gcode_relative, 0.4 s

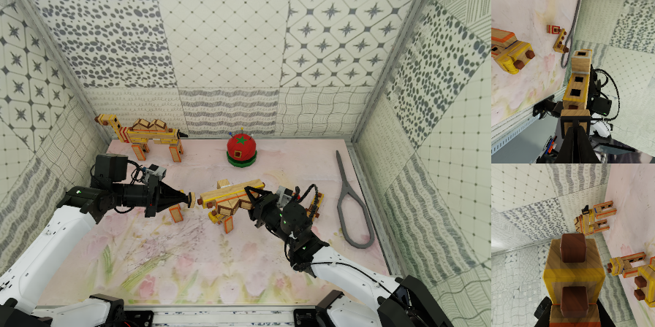R 299 -75 231, 76 65 -5, -19 14 -97, 31. L 258 106 278, 17 -92 -37, 24 -32 92, 5. Camera -107 -68 869, 63 0 -77, -1 -100 0

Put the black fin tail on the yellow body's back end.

T1 G91 G1 X0.0 Y0.0 Z0.0 A0.0 B0.0 C0.0 S0.0
T2 G91 G1 X0.1 Y-0.3 Z-0.3 A0.0 B0.0 C0.0 S0.0
